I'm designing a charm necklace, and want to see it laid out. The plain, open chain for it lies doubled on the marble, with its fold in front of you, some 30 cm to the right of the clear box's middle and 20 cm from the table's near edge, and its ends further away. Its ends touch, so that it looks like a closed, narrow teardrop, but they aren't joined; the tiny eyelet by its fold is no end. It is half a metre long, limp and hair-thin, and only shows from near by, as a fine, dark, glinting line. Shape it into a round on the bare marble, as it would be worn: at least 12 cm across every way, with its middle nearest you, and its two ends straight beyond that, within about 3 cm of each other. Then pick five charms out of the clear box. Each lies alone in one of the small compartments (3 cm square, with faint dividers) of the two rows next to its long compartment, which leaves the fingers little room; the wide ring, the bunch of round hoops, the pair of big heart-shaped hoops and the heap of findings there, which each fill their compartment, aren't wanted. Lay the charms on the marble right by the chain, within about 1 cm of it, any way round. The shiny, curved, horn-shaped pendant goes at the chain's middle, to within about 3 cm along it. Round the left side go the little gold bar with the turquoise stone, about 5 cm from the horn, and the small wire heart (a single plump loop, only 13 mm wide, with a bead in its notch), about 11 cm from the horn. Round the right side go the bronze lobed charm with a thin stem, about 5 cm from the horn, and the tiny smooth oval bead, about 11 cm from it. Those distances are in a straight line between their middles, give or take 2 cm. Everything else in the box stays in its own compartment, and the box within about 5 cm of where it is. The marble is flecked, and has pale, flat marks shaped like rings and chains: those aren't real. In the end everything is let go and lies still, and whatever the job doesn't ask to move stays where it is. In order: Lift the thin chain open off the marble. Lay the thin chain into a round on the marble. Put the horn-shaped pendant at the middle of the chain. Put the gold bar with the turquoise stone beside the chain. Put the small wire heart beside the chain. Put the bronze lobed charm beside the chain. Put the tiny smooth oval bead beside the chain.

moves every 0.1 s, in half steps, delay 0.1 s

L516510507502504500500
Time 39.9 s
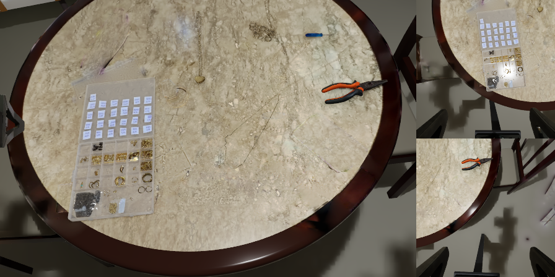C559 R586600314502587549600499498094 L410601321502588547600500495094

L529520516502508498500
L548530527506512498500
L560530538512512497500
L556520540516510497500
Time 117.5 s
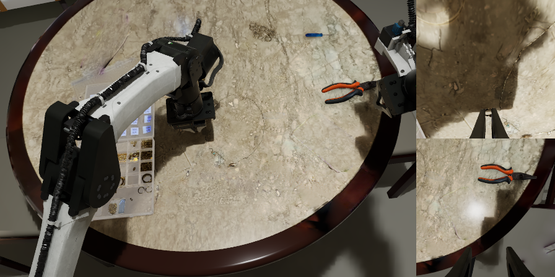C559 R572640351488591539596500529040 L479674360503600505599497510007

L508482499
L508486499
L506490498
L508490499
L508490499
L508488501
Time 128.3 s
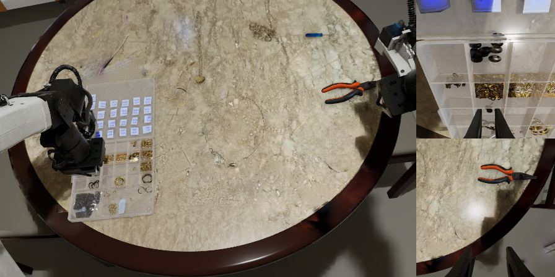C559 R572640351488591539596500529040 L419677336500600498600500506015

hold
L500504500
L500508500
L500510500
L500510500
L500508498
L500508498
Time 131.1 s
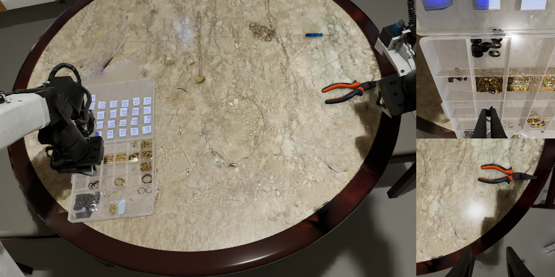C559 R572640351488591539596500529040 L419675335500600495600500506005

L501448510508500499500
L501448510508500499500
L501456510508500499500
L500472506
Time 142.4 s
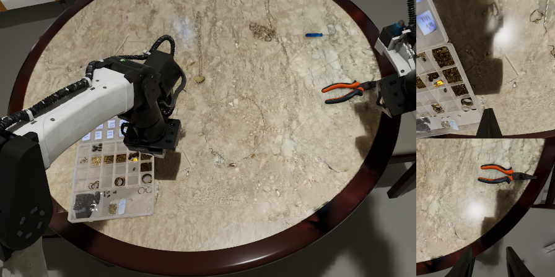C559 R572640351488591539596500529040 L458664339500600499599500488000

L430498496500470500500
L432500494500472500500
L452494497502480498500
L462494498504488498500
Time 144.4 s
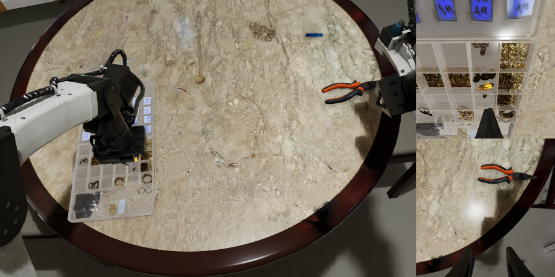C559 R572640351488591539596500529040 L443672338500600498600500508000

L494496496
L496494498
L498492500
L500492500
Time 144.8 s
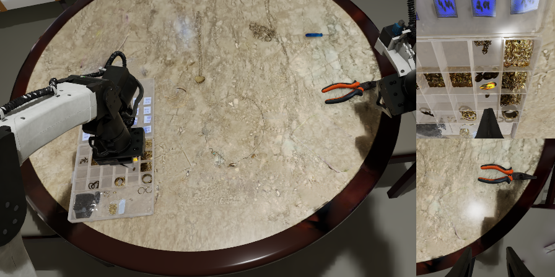C559 R572640351488591539596500529040 L442672338500600497600500506000

L502492500
L502496498
hold
hold
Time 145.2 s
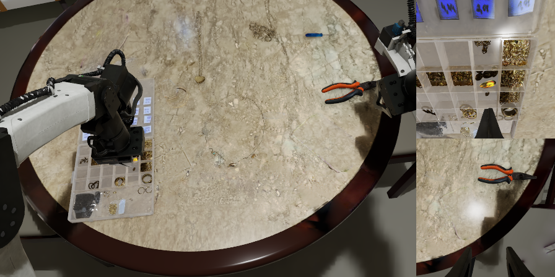C559 R572640351488591539596500529040 L442671338500600498600500506000

hold
L498508498
L498516498500496500500
L498520500
L500520506
L499520510
L499522510
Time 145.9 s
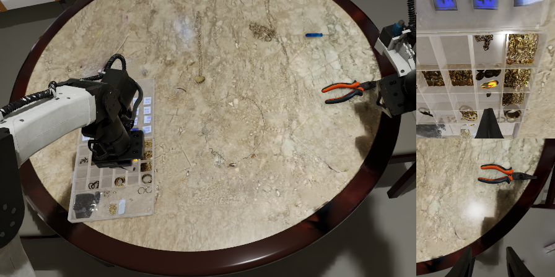C559 R572640351488591539596500529040 L441673337500600498600500506000

L500524506
L500524506
L500524506
L500524506
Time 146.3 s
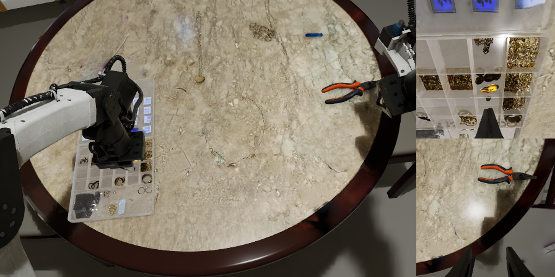C559 R572640351488591539596500529040 L441674337500600499600500506000

L500522504
L498522502
L498522502496498502514
L498520502496498502514
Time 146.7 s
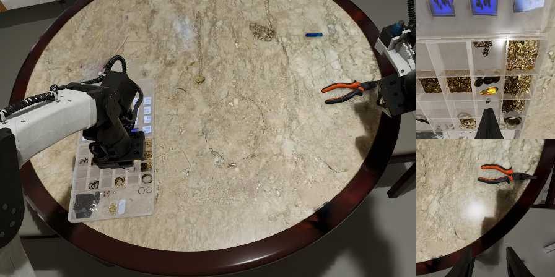C559 R572640351488591539596500529040 L442675337501600500600499506003

L498520502496496502510
L498520502
L498516502
L500508502
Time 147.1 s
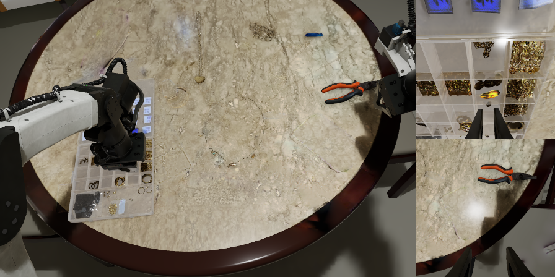C559 R572640351488591539596500529040 L441677337500600498600500506013

L500504504
L500506502
L500508502
L500510502
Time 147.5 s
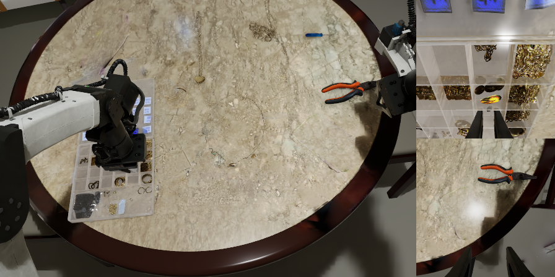C559 R572640351488591539596500529040 L441678337500600498600500507013

L500508500
L500508498
L500506498
L498508498
L498508496500502500495
L498506496500502500495
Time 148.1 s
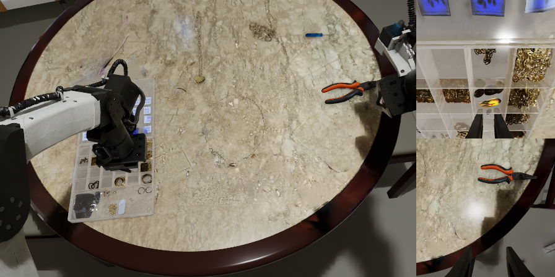C559 R572640351488591539596500529040 L441678338500600498600500508012

L500508494498502500495
L500506494498502500495
L501506492498502500495
L501506492
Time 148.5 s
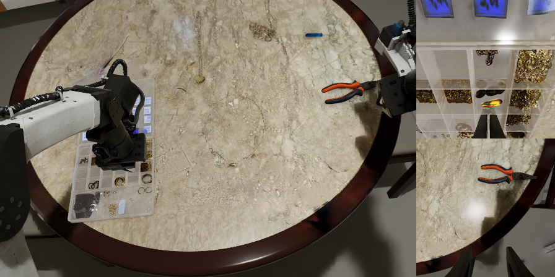C559 R572640351488591539596500529040 L441678338500600499600500508003

L501506492
L500506494
L500506494498502500507
L500506494
L501488492
L500468494
L500446494
L502424496
L502426498
L504432502
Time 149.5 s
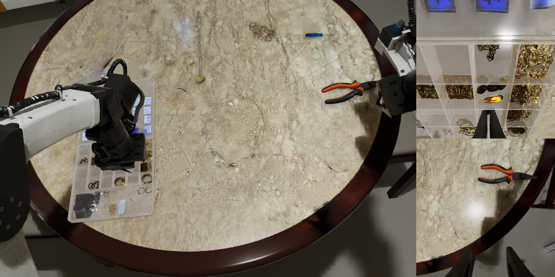C559 R572640351488591539596500529040 L441677337499600497600501508003

L502442500
L502446500
L504446504506500496500
L504446506506500496500
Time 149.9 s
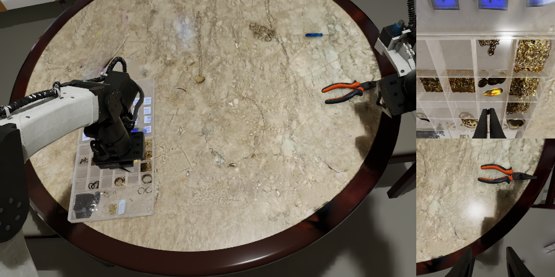C559 R572640351488591539596500529040 L441675337499600495600501508003

L504454506506502496500
L502472502
L500492496
L498504494
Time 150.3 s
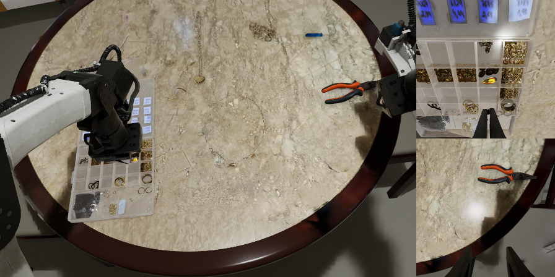C559 R572640351488591539596500529040 L441668338500600499600500508003

L500504500
L502504502
L502504502
L502504502
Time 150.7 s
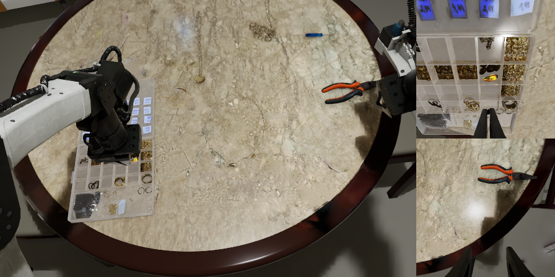C559 R572640351488591539596500529040 L441668337500600498600500507003

L502504502
L502504502
L502504502
L502504502
L502504502
L516496507502504500500
L529488510504508498500
L557484516508516497500
L577488513508522497500
L576496507506522498500
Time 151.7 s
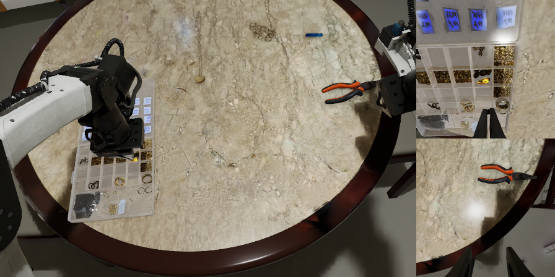C559 R572640351488591539596500529040 L445665340501600503600498504003

L578502509506522496500
L577508513506522496500
L589508520508524497500
L569508516508520497500
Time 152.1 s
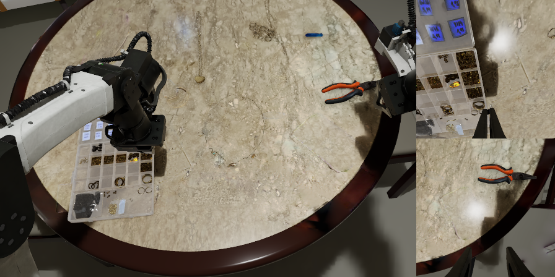C559 R572640351488591539596500529040 L458663342504600507599497490003

L571508517508520497500
L575510519510520497500
L592510528512524495500
L573512519510520497500
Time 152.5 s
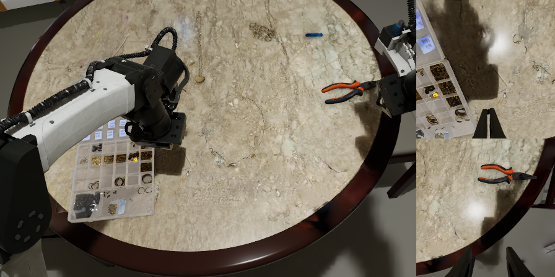C559 R572640351488591539596500529040 L467663344506599509598496482003

L575512521512520495500
L577510523514520495500
L594510532516524493500
L579510525514520495500
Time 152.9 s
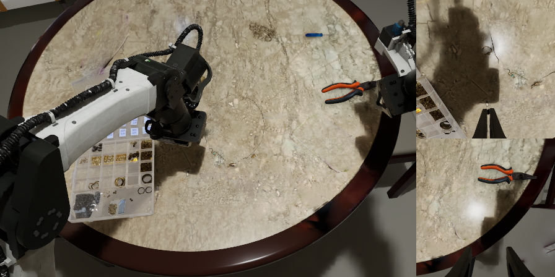C559 R572640351488591539596500529040 L477663346509599512596495472003

L581514523514522495500
L581514525514522495500
L594514532516526493500
L577514523514520495500
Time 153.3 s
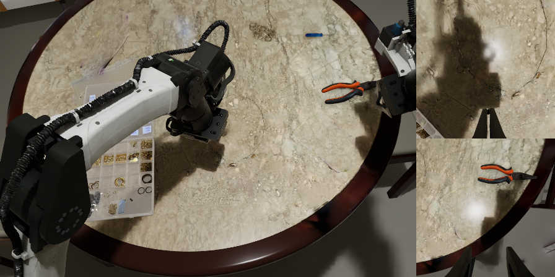C559 R572640351488591539596500529040 L488663349513598516592494461003

L579516521514520495500
L585516523514522495500
L598518530516526493500
L597524524516526495500
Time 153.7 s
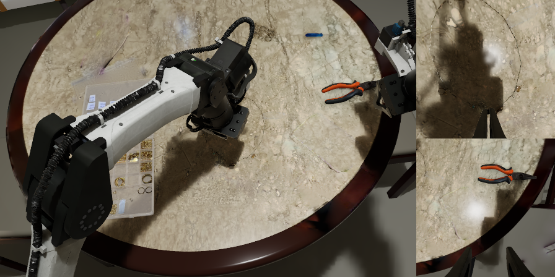C559 R572640351488591539596500529040 L500664352518596520587494452003

L587526518514524495500
L573526517512520495500
L557522516510514495500
L549522515510510495500
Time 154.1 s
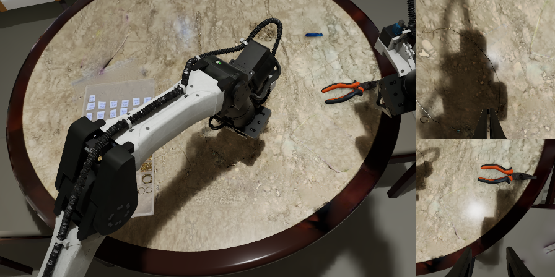C559 R572640351488591539596500529040 L510666354521595522581495442003

L547522511508508497500
L547524511508508497500
L544522509506506496500
L530528504504504498500
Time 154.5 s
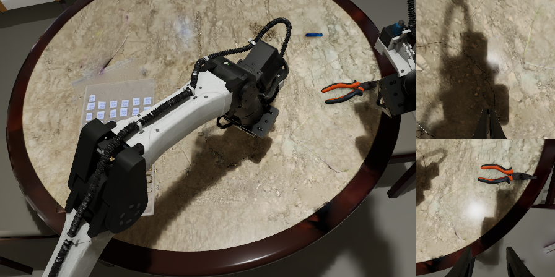C559 R572640351488591539596500529040 L515668356523594524580496440003

L522530503
L518530501
L520534501
L520538501
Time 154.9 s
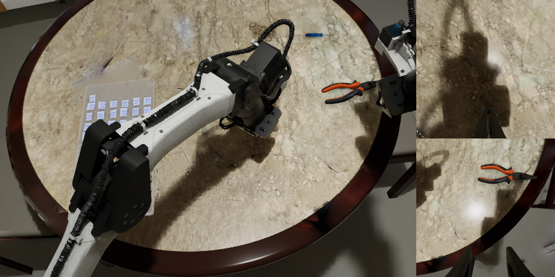C559 R572640351488591539596500529040 L516668356524594524579496439003

L518538501
L516538499
L514538497
L514538497
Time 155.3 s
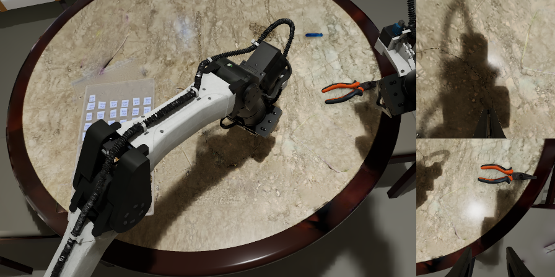C559 R572640351488591539596500529040 L516668357524594525579495439003

L514538495
L514536497
L512532495
L508520499
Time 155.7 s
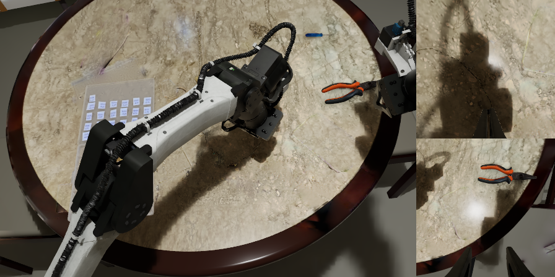C559 R572640351488591539596500529040 L517671356524594524579495439003

L504506502
L502494506
L500494504
L498496502
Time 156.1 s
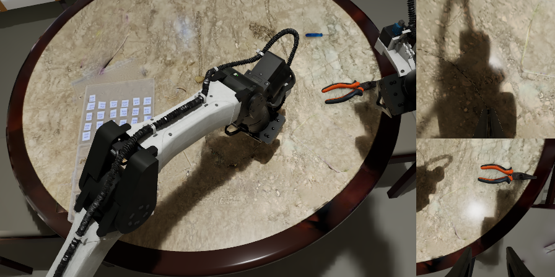C559 R572640351488591539596500529040 L518674356525594524578495438003

L498496500
L498496500
L498496500
hold
L498496500
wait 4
L500502498
L502508498
L502512498
L502514498
L504516500
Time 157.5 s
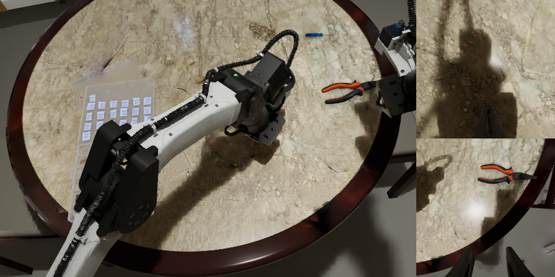C559 R572640351488591539596500529040 L518675355524594524578496438003

L504516502
L506514502
L506516502
L506514502
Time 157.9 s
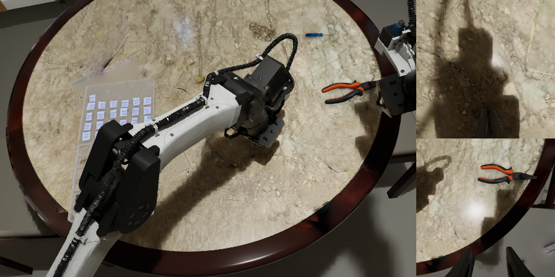C559 R572640351488591539596500529040 L518677355524594523578496438003

L506510504
L506510502502500498514
L504510500502500500511
L504506500500500500506
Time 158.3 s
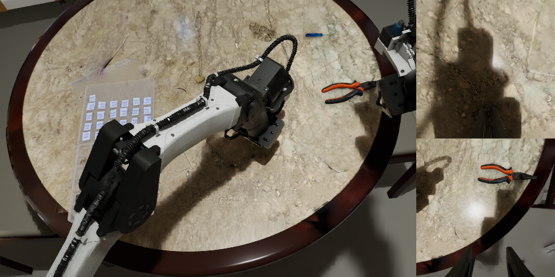C559 R572640351488591539596500529040 L518678355524594524578496438015

L506500502
L504460502
L502422502502496498500
L486378501504488498525
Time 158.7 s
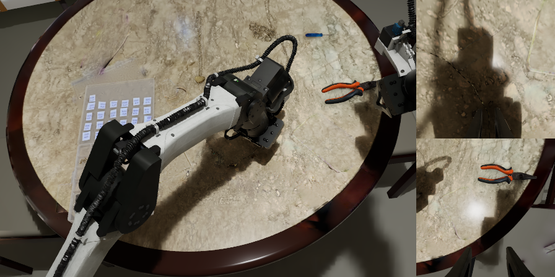C559 R572640351488591539596500529040 L518675356525594524578495438014

L466352496504480500525
L429342487504474502514
L439362490506478500500
L419362487506476498500
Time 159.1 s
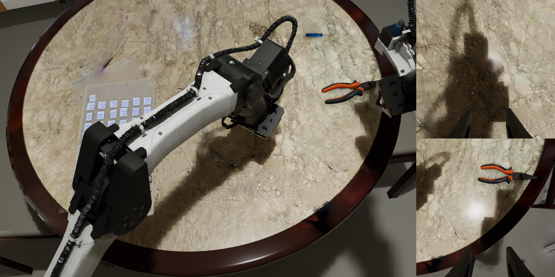C559 R572640351488591539596500529040 L515659355523593527582497443039

L405400484504474500500
L391430477500474504500
L393438477502474504500
L423442485504480500500
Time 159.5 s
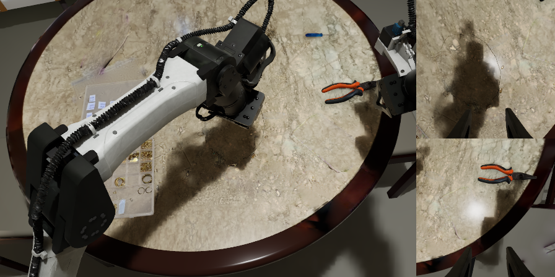C559 R572640351488591539596500529040 L502648351518594530588498452039

L425448483506480498500
L419458479506478498500
L407464476508476499500
L409458484512474495500
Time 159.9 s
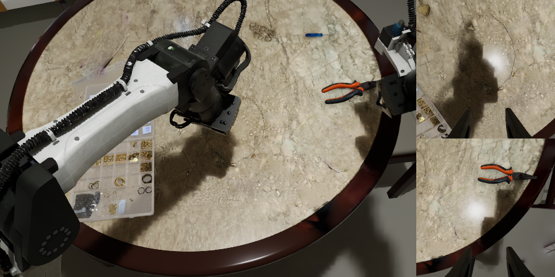C559 R572640351488591539596500529040 L489646345513595529591500459039

L413454488516474493500
L418456491516476493500
L442460498514482493500
L452470501514484495500
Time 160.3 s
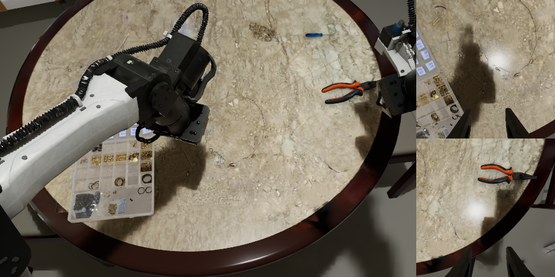C559 R572640351488591539596500529040 L478644341511594532594500467039

L456478501512484495500
L454484497512484497500
L458480501512486495500
L468476504512488495500
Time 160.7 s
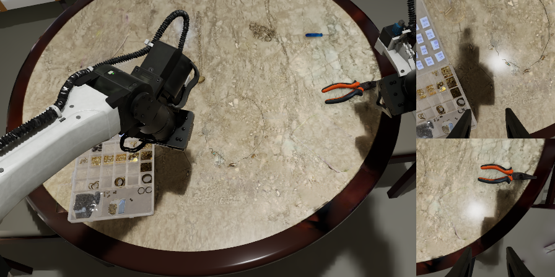C559 R572640351488591539596500529040 L471645339509594533596501472039

L479480509512490495500
L487484511512492495500
L491490511510494495500
L491492511510494495500
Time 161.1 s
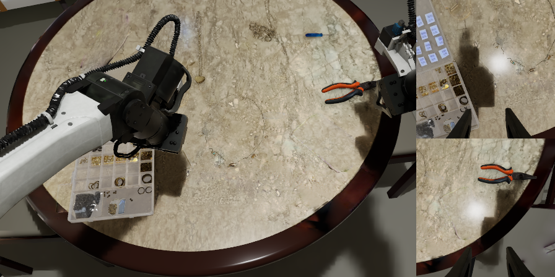C559 R572640351488591539596500529040 L469646338508594534597501474039

L493490514510494495500
L493488514510494495500
L493482514510494495500
L493478514510494497500
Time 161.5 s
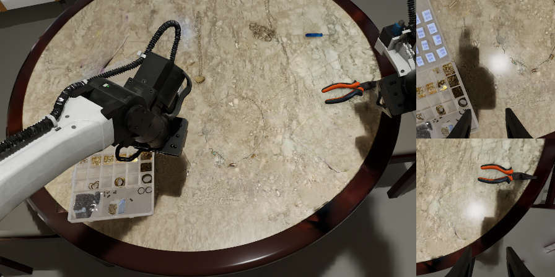C559 R572640351488591539596500529040 L469649338508593535597501474039

L493478512510494497500
L491478511510494497500
L491478511508494497500
L494478508508496497500
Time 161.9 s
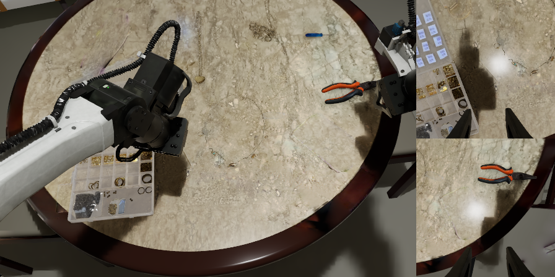C559 R572640351488591539596500529040 L469648339508593536597501475039

L496482506506496496500
L498490504
hold
L498504500
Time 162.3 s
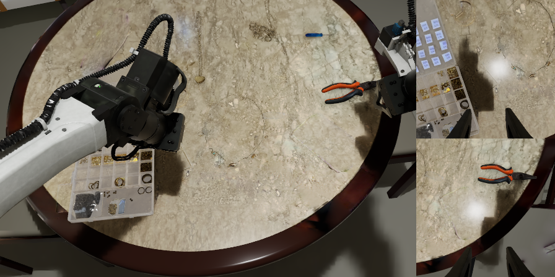C559 R572640351488591539596500529040 L468646340510591539597500477039

L500504498
hold
hold
hold
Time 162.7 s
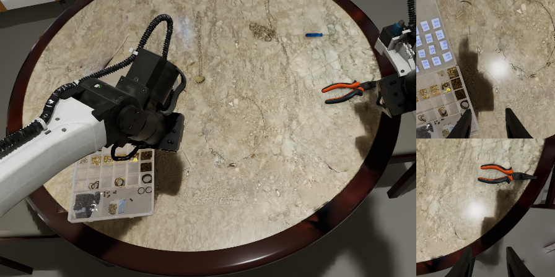C559 R572640351488591539596500529040 L468646340509591539597500477039

hold
hold
hold
hold
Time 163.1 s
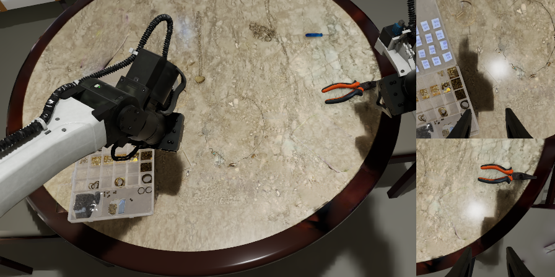C559 R572640351488591539596500529040 L468646340509591539597500477039

hold
hold
hold
hold
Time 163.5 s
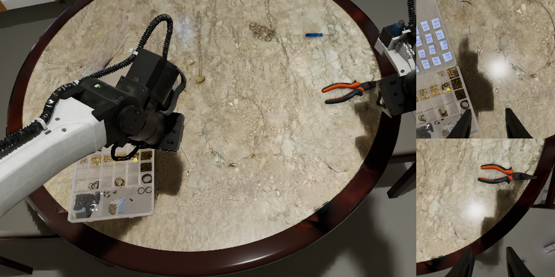C559 R572640351488591539596500529040 L468646340509591539597500477039

done
